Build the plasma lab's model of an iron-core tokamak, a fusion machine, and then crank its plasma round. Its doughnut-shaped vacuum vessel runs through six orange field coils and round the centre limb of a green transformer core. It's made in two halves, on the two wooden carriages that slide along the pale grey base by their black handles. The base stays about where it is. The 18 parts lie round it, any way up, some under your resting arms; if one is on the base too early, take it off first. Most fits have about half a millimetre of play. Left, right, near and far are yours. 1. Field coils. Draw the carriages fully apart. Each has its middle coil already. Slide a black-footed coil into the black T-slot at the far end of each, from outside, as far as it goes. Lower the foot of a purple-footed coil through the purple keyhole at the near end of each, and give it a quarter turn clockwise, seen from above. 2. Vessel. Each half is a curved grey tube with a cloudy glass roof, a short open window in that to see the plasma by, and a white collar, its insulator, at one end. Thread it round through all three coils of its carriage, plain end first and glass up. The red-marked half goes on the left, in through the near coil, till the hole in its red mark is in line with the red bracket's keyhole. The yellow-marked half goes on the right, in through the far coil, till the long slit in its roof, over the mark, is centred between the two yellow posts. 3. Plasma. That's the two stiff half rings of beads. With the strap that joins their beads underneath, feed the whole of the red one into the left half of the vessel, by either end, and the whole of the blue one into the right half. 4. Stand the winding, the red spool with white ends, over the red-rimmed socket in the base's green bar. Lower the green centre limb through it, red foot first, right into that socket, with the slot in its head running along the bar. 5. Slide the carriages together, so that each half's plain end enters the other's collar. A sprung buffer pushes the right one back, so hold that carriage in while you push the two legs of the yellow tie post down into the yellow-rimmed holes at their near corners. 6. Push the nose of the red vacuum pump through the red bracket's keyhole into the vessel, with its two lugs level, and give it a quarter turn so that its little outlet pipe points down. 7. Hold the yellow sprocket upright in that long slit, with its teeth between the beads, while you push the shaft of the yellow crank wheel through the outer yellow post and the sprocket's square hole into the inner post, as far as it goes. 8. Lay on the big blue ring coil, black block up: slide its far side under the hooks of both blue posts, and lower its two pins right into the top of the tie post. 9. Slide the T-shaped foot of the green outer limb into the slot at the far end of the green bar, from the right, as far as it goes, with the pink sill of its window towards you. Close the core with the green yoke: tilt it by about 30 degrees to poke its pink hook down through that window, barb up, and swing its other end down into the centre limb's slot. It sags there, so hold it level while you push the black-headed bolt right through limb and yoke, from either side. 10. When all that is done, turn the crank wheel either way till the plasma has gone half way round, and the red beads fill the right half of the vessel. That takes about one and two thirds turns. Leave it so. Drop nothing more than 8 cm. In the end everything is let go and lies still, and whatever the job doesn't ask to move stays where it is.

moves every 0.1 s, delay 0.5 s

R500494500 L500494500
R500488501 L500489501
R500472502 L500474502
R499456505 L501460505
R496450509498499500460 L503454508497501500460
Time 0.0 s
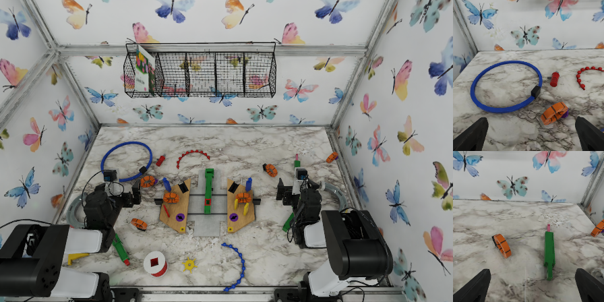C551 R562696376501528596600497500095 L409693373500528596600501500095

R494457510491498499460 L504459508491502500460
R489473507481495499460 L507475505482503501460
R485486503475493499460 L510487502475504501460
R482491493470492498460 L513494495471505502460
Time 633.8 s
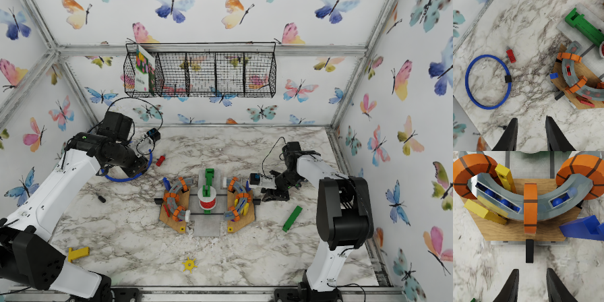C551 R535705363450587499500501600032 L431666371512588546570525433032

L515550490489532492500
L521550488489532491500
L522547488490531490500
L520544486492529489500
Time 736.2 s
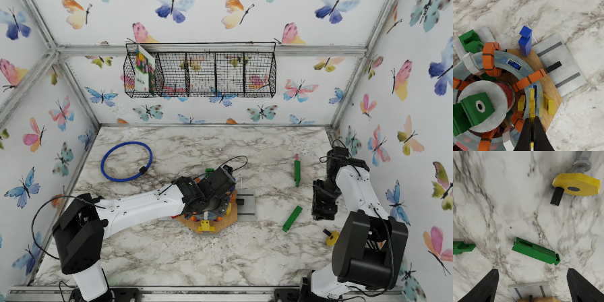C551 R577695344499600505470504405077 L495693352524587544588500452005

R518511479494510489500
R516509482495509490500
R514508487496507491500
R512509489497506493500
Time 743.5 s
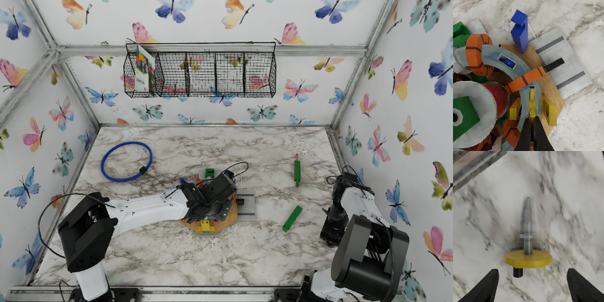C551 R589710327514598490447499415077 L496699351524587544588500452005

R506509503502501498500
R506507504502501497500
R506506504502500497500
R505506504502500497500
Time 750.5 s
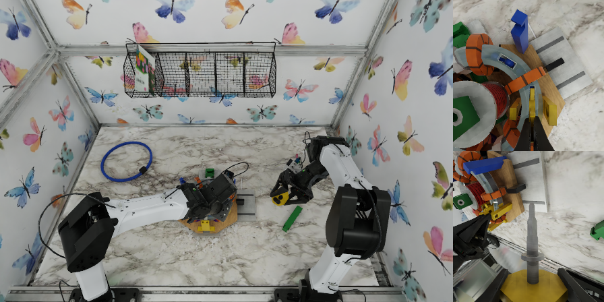C551 R541684347436575482577561483056 L496699351524587544588500452005

R473509489516479522490
R474508489516480523490
R475508488516481524490
R475507488516482524490
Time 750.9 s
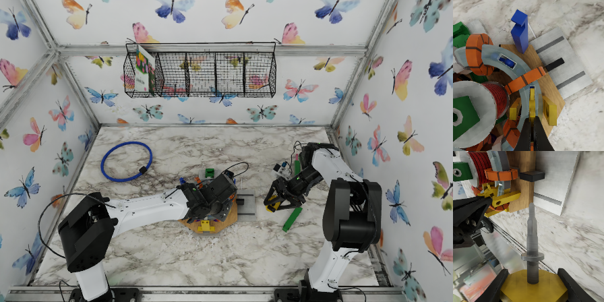C551 R535690343431568474569572506056 L496699351524587544588500452005

R477505490515485522490
R479502492514488520490
R481501497510493515490
R482502501507496512490
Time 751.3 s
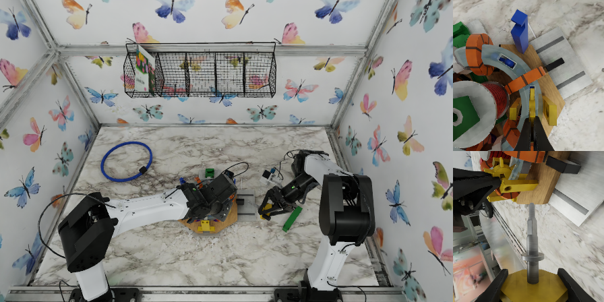C551 R530695339427559466552581527056 L496699351524587544588500452005

R483503503504499509490
R484503504502500507490
R485502504501501506490
R486501504501501505490
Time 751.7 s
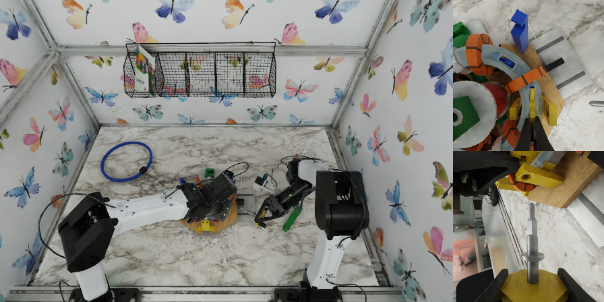C551 R526698335424552462535583543056 L496699351524587544588500452005

R487501503500501505490
R487501503499502505490
R488499502498502505490
R489497501498502505490
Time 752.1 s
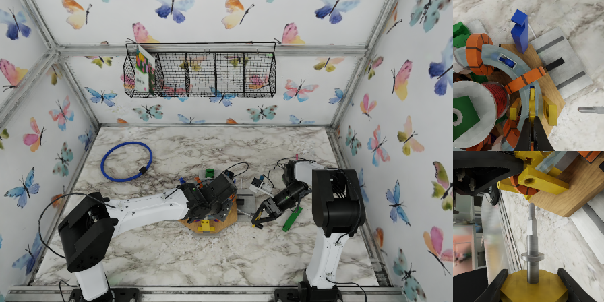C551 R524701336423551462531583547056 L496699351524587544588500452005

R490495500498502504490
R491494500498502504490
R491494499498502504490
R491494499498502504490
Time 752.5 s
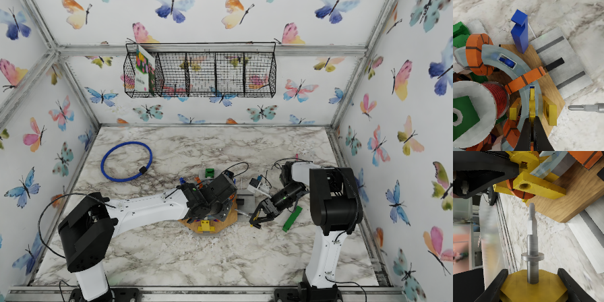C551 R523703337423551462531582548056 L496699351524587544588500452005

R493494499498502504490
R495496500499501503490
R498497500
hold
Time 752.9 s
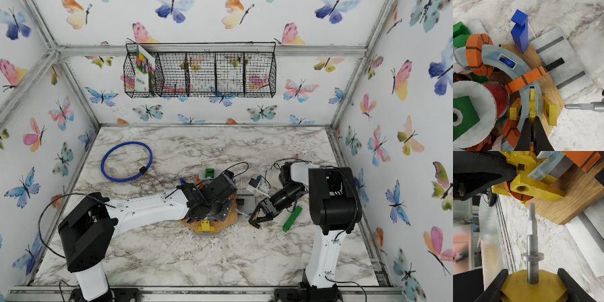C551 R522703338423551462531582548056 L496699351524587544588500452005

hold
hold
hold
R498500499499500500490
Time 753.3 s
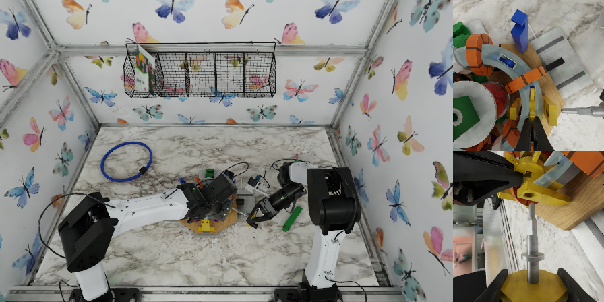C551 R520702338420547463528584546056 L496699351524587544588500452005

R496500499
R495500500
R494500502
R494501505
R494501506
R493501508
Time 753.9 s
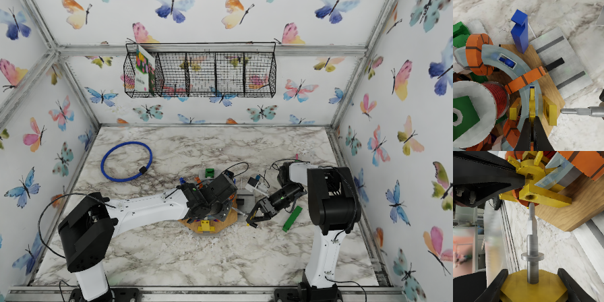C551 R520702337420547463528584546056 L496699351524587544588500452005

R493501509
R492501511
R491501512
R490501513503501502490
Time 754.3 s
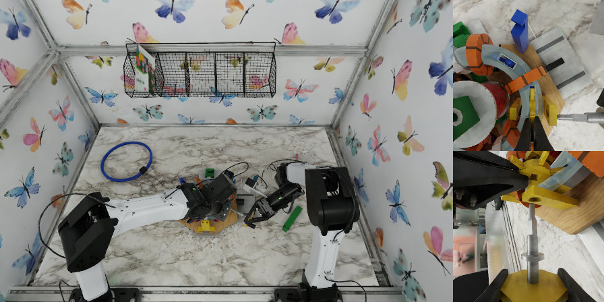C551 R518702337420546462528585545056 L496699351524587544588500452005

R490501514504501502490
R490501514505500502490
R490501514506500502490
R490501515507500503490
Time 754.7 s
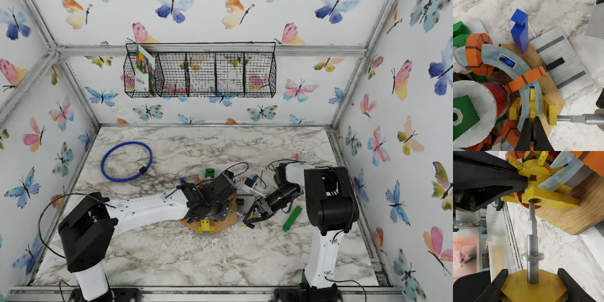C551 R518702337420546461529586543056 L496699351524587544588500452005

R490501515507500503490
R491501515508500503490
R491501515508500503490
R490501515508500503490
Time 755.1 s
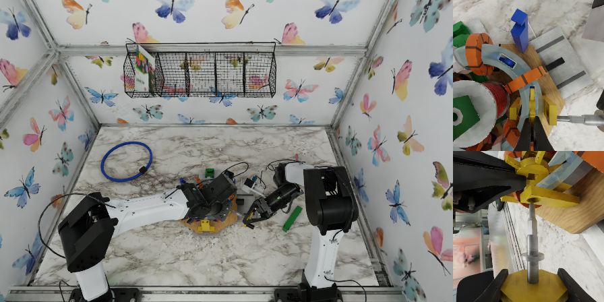C551 R517701336421546460530587540056 L496699351524587544588500452005

R490501515508500503490
R497501511508500503490
R502501508508499503490
R504501506507499503490
R507501505507499503490
R509501503506500502490
R508501501505500501490
R509501500504500501490
R508500500504500501490
R506499502504500500490
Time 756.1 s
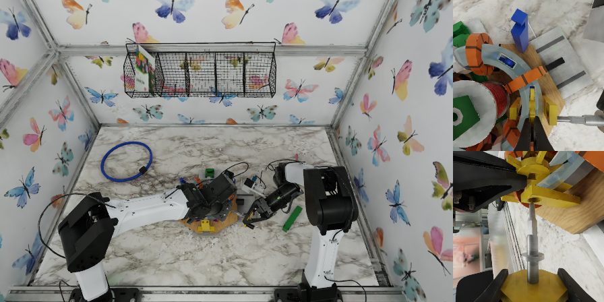C551 R517702336421546460529586541056 L496699351524587544588500452005

R503499503503500500490
R501499504503499500490
R500498505503499500490
R500498506504500500490
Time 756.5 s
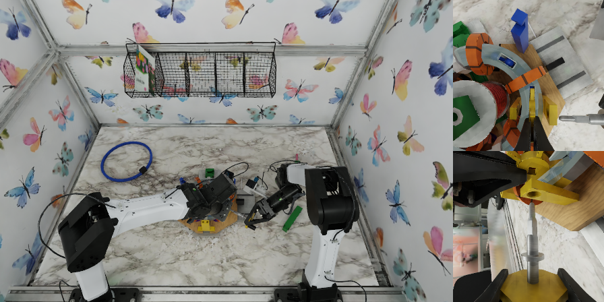C551 R519702336420545461528586543056 L496699351524587544588500452005

R499498506503500500490
R499498506503500500490
R500498506503500500490
R500498506503500500490
R500498507504500500490
R500498506503500500490
R500499505
R500499503
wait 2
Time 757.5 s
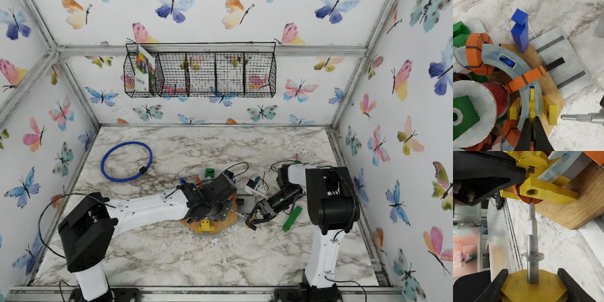C551 R519702336420545461528586543056 L496699351524587544588500452005

hold
hold
R500500501
R500500502
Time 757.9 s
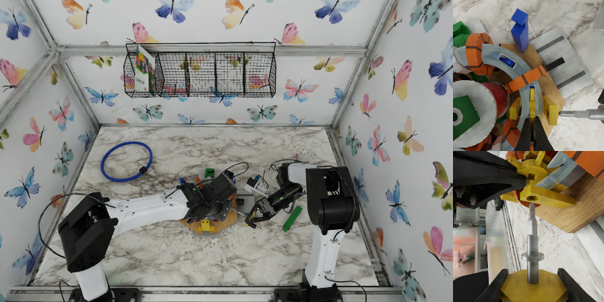C551 R519702337420546462527585545056 L496699351524587544588500452005

R498500502
R497501502
R497501501
R496501501
R496501501
R496501501
R497501501
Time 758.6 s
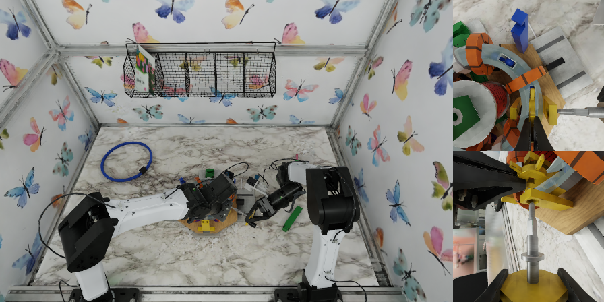C551 R519702338420546463528585546056 L496699351524587544588500452005

R498501501
R499502500
R499502500
R499502499
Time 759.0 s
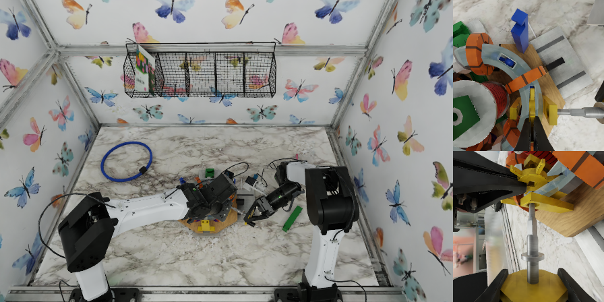C551 R518702338420547462528584546056 L496699351524587544588500452005

R499502499
R499502499
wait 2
R499500500
R497500500
R496500501
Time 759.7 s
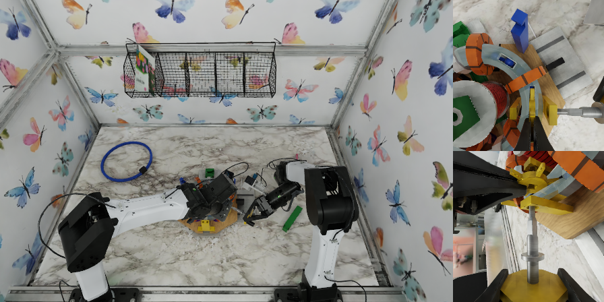C551 R518702339420547463528584546056 L496699351524587544588500452005

R496500503
R496500504
R496500505
R495499504
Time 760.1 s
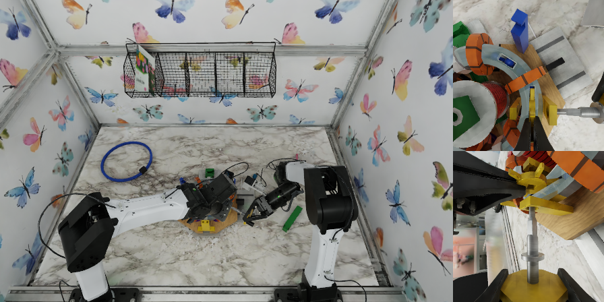C551 R517702339420546462528585545056 L496699351524587544588500452005

R496499504
R497499504
R498499504
R498500503
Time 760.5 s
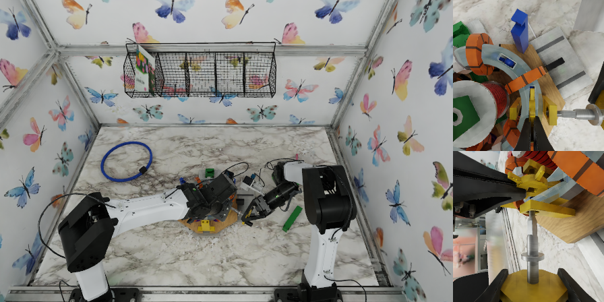C551 R516702339420546462528585545056 L496699351524587544588500452005

R499500502
R499500502
R500499502
R500499502
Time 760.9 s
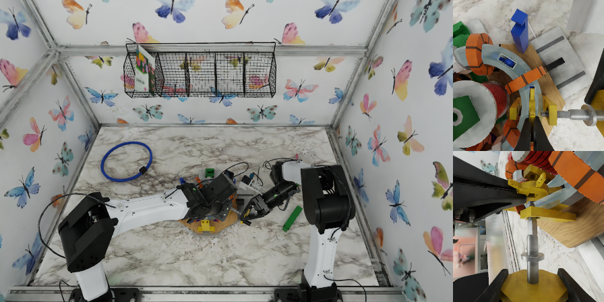C551 R515702340420546462528585545056 L496699351524587544588500452005

R500499502
hold
hold
hold
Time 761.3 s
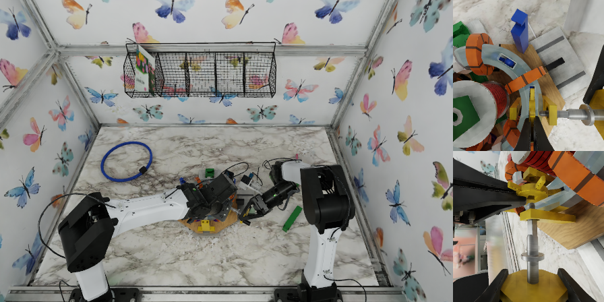C551 R514702340420546462528585545056 L496699351524587544588500452005

hold
R499501500
R498501500
R497501501
R496500501
R496500502
R496500503
R496500503
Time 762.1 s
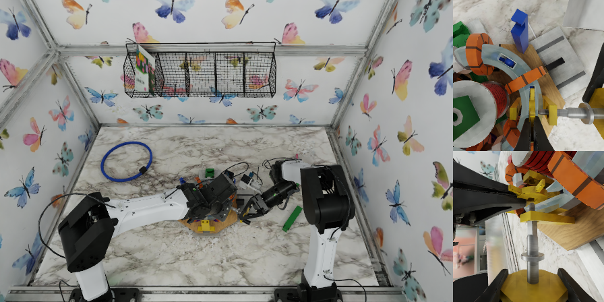C551 R514702340420546462528585545056 L496699351524587544588500452005

R496500502
R496500502
R497500502
R497500502
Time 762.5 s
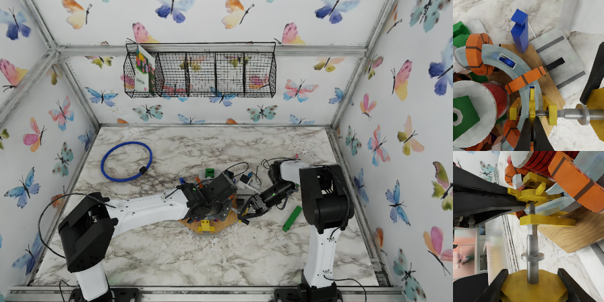C551 R513702341420546462528585545056 L496699351524587544588500452005

hold
hold
hold
hold
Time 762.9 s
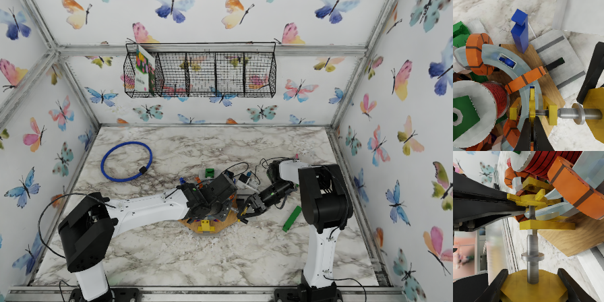C551 R512702341420546462528585545056 L496699351524587544588500452005

R499499501
R498499502
R498499502
R498500501
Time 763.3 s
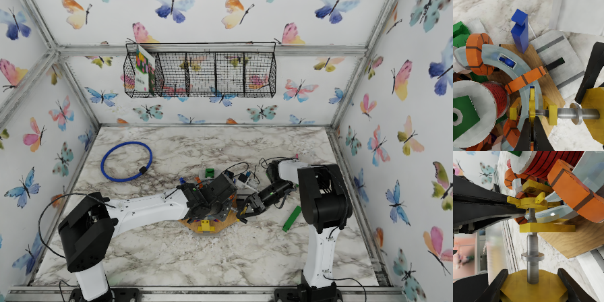C551 R512702342420546462528585545056 L496699351524587544588500452005

L500500500499500501514
L500500500500500501511
L500500500500500501508
hold
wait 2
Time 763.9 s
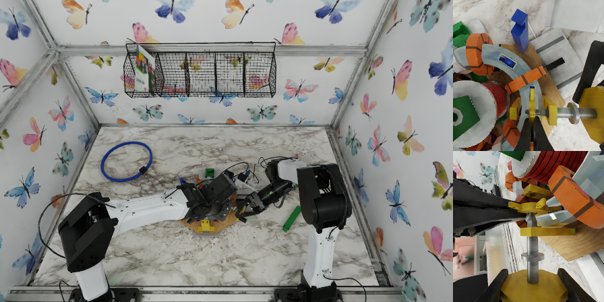C551 R511702342420546462528585545056 L496699351524587544588500452007

hold
hold
hold
hold
hold
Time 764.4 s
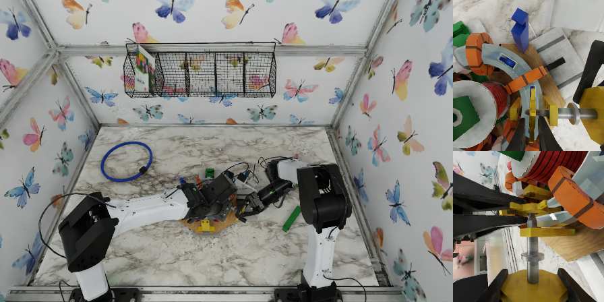C551 R511702342420546462528585545056 L496700351523587544588501452015

hold
hold
L500499499
L499497499
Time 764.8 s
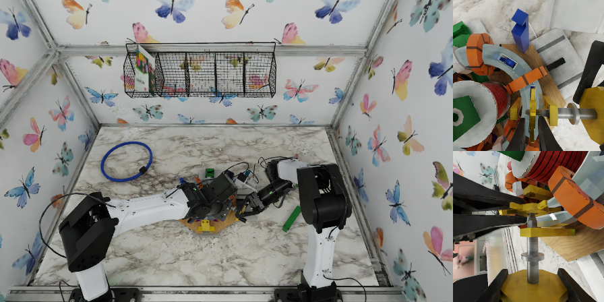C551 R511702342420546462528585545056 L496699351523587544588501452015

L497492496
L496486493
L492479486
L491473483
L490473485501499497500
R501500500502500499490 L488479485
R501500500504500498490 L486487486
R501500500505500497490 L486493485
R501499500505500496490 L487493486
